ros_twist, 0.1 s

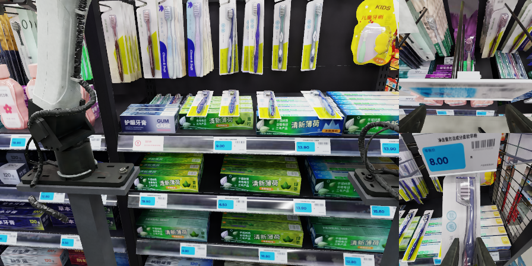R 141 -304 283, 96 -2 -27, -5 -99 -11, 20. L 190 478 306, 83 2 -55, 1 -100 -2, 94. Camera -427 1 281, 91 14 -40, 13 -99 -5

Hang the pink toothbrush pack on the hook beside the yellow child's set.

right_twist: {linear: {x: 0.008, y: 0.000, z: -0.005}, angular: {x: -0.05, y: -0.06, z: 0.03}}
right_gripper: {position: 0.008}
left_twist: {linear: {x: 0.000, y: 0.000, z: 0.000}, angular: {x: 0.00, y: 0.00, z: 0.00}}
left_gripper: {position: 0.094}
